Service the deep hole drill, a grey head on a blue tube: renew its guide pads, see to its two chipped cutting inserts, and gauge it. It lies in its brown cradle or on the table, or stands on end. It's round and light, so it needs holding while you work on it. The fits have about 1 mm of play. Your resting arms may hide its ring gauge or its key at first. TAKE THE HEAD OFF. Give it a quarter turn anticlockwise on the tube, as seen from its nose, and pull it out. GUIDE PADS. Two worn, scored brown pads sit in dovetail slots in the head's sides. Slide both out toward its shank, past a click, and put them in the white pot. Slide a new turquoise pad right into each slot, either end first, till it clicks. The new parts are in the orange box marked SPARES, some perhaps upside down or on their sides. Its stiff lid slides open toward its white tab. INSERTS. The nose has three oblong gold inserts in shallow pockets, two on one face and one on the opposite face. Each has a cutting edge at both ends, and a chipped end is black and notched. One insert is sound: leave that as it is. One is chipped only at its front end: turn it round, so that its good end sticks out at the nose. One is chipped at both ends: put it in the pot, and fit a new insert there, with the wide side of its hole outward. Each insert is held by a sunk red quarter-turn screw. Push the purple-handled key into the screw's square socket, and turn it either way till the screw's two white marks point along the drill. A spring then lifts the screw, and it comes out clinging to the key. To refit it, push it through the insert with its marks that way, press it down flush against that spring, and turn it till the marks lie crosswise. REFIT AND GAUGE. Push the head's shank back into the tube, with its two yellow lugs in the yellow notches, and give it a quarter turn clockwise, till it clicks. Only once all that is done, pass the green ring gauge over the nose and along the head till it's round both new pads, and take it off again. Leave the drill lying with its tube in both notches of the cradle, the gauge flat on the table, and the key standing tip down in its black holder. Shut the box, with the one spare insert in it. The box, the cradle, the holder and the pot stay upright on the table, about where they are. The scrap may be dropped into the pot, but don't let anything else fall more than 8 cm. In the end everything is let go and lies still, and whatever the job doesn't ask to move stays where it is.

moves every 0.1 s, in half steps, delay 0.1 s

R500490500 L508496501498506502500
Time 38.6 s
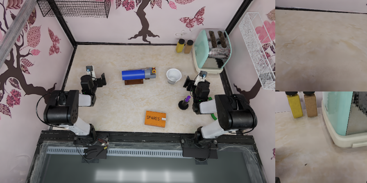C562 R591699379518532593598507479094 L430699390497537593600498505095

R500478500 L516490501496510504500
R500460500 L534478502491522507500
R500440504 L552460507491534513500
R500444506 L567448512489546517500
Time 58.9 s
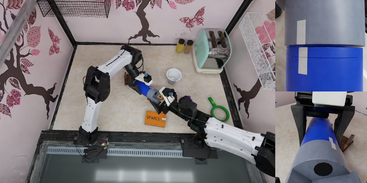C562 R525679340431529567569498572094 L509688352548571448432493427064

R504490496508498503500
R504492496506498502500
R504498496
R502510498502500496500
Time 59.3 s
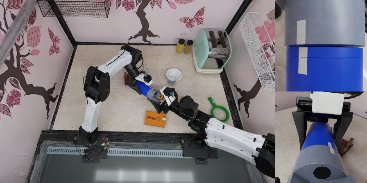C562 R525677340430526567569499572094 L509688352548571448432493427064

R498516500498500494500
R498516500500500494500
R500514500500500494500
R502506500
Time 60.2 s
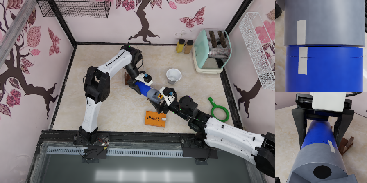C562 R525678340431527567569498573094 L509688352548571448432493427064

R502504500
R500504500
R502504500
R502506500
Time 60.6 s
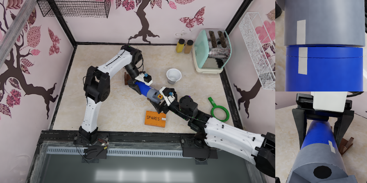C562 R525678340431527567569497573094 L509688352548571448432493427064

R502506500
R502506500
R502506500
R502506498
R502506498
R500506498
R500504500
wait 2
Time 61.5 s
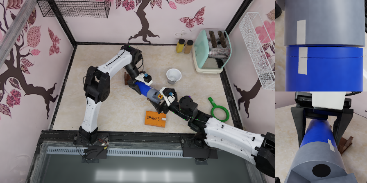C562 R525679340431527567569497572094 L509688352548571448432493427064

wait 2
R500500500500500500460
R500500500500500500460
R500498498500498500460
R502498500500500500460
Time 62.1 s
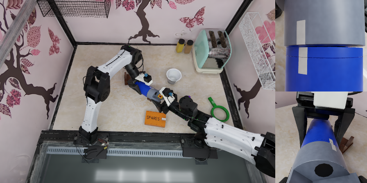C562 R525679340431527567569497573073 L509688352548571448432493427064

R500500500500500500460
R500498498500500500460
hold
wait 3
R500500502517494483490
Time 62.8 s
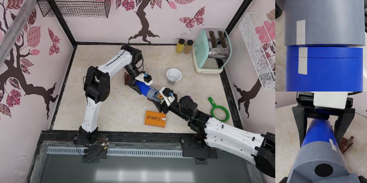C562 R525679340431527567569497573073 L509688352548571448431493427064

R500498502536488464490
R500498502564476438490
R500500500585470419490
R500500502600464404490
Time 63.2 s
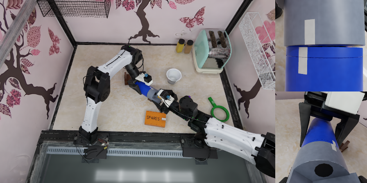C562 R525679340431527567561473575073 L509688352548571448431494428064

R498500500609460397490 L500498496
R500500502611460393490 L498500496
R500500502613460393490 L498500496
R500500502600464404490 L498500496
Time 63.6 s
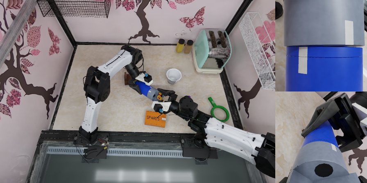C562 R525678340430526566522420555073 L510688352548571448432494427064

R500500502590470416490 L498500496
R498498498560480444490 L496500496
R498492494536488468490 L496502498
R501492492517496487490 L496502498
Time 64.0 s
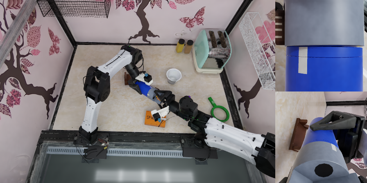C562 R524677339429526565483403520073 L510688352549570448432494427064

R503490492508500495490
R506490494
R508492495
R511492493 L502504504
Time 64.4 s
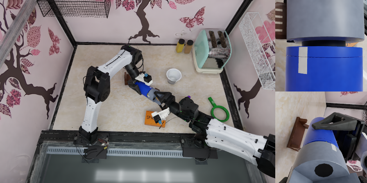C562 R524677337429526565479403516073 L509687352548570447431492428064

R513492491 L502504504
R519490485 L502504504
R523488481 L502504504
R530484476 L502502504
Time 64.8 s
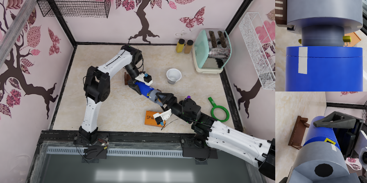C562 R527676335429526565479404515073 L509687352548570447431492428064

R532484474 L500502504
R534484472 L500502502
R530486472 L502502502
R521488479
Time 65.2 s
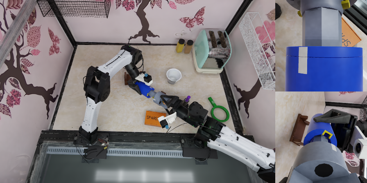C562 R532674331429525566479403514073 L509687352548570447431492428064

R517486485
R515482489
R513474487502502506490
R509462487503500510490
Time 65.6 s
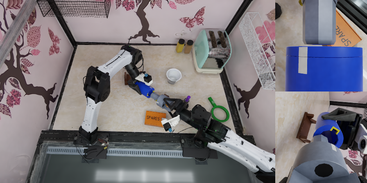C562 R536676328430529566476404516073 L509687352548570447431493428064

R507456488505500512490
R509452493505502512490
R504450498505502512490
R500450504505502512490
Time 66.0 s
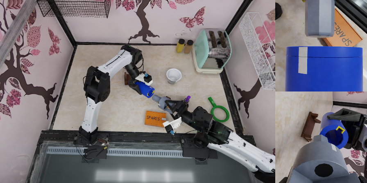C562 R538678326431531565473405517073 L509688352548570448431493428064

R498446506507502514490
R494444506509500517490
R494442506509500517490
R494442506509500517490
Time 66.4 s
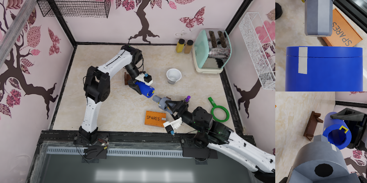C562 R539679326432533565472406518073 L509688352548570448431493428064

R492442503509500517490
R492442503509500517490
R492446503509500517490
R494458504507500514490
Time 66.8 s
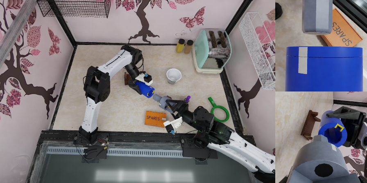C562 R539676326431531566474405517073 L509688352548570448431493428064

R494474502503500510490
R496488500
R498496500
hold
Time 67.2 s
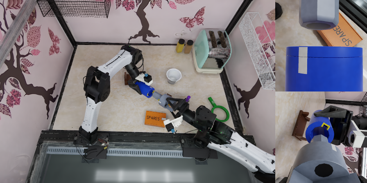C562 R538671326430525567479403515073 L509688352548570448431493428064

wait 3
R498500502496498500490 L493502508502496502490
R496496504490498501490 L487504517502490502490
R492488505478496507490 L474508536506478506490
R487482509469494510490 L462512558507468511490
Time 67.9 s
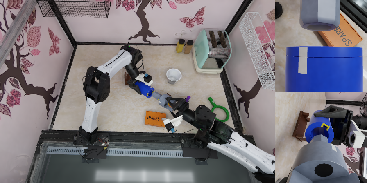C562 R538671327430527566480404518073 L509688352549571449433493426064

R481480509459492513490 L451514577509458513490
R478484503453488515490 L448516587511452515490
R474488498447484515490 L448520589511450517490
R474490494445484514490 L450520591513450517490
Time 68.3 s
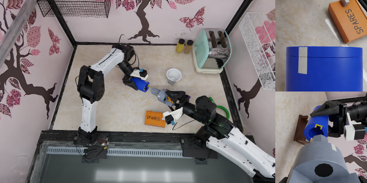C562 R536665332429533562487407534073 L501689362554575462450492414064

R474492492443482516490 L452520593513450517490
R475494488441482516490 L450520593513450517490
R477494486441482516490 L448518595515450517490
R475492484441482516490 L446518597515448517490
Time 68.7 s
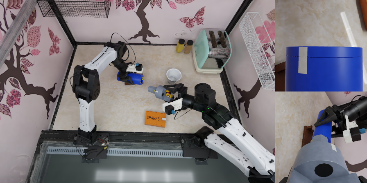C562 R533661336424540551493417555073 L493691374555581478474492404064

R477492482439482516490 L448516595515450517490
R479492481437482516490 L450514595517452517490
R479490481437484516490 L461512582515460513490
R479492479437482516490 L469508568513470511490
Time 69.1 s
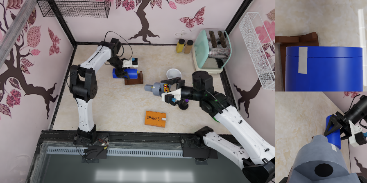C562 R529657339419544538497432573073 L485694385551586493498494400064

R479494477435482516490 L481506551512480507490
R482492475433484518490 L489504539512488505490
R482490475431484517490 L494502534512494503490
R484488473431484517490 L494502530512496503490
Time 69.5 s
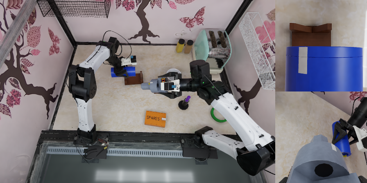C562 R526654342414545525499450587073 L483694388549587499507494400064

R484486473429482517490 L494502528510496503490
R484486471429482519490 L494502528510498503490
R484486471427482519490 L496502526510498503490
R486484469427484519490 L497502520508498501490
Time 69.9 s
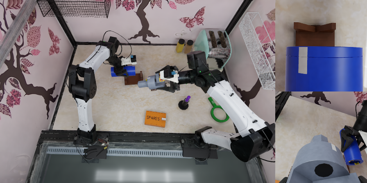C562 R522650346410542511499472596073 L482694390548588501508496400064

R486480471427484519490 L499502516
R490480469431484517490 L501502508
R492484465439486516490
R496486464443486514490
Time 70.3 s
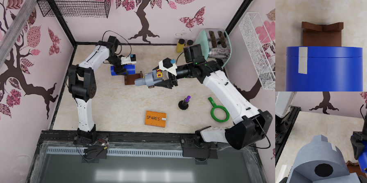C562 R519647348407537500497494600073 L482694392548588504509500400064

R498488464445486514490
R496486470447486515490
R498488470451488513490
R500490468453488511490
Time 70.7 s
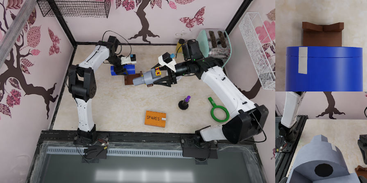C562 R518645348406532493495508600073 L482694392548588504509500400064

R502488468455488511490
R502490468459490509490
R504496468463490508490
R506498468470490506490
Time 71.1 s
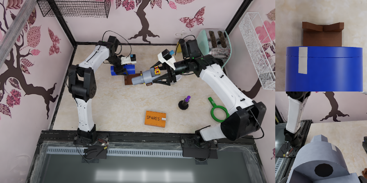C562 R517643348405529489494516599073 L482694392548588504509500400064

R506500468472490506490
R506500468474490506490
R508500466474492506490
R508502470476492506490
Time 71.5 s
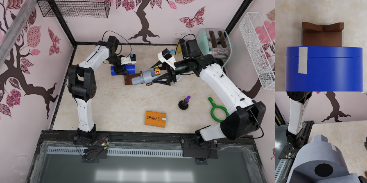C562 R517643348405528488493518598073 L482694392548588504509500400064

R506504474478494505490
R505508478482494503490
R503510484486496499490
R503508490490498499490
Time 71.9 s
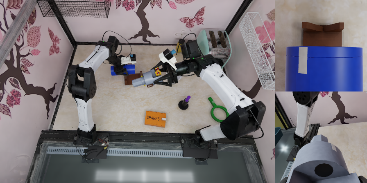C562 R517642345404524483490525596073 L482694392548588504509500400064

R500506496
R500506500
hold
hold
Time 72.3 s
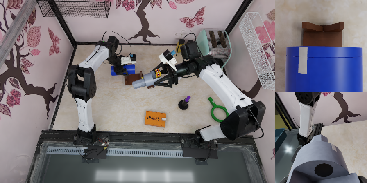C562 R517643344405524482489529595073 L482694392548588504509500400064

hold
L512504499500502500490
L526506498500504500490
L538514502
L548516505
L555518512
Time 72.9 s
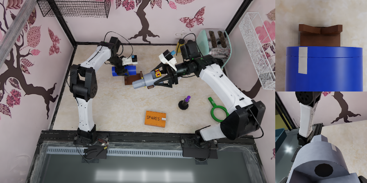C562 R517643344405524482489529595073 L485696391548588502508498400064

L555516516506502498490
L553516520506500498490
L549518521506500500490
L537526516
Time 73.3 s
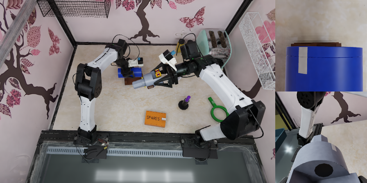C562 R517643344405524482489529595073 L493701391548588500506497400064

L523532510504498502490
L510524507
L502526506
L498530504
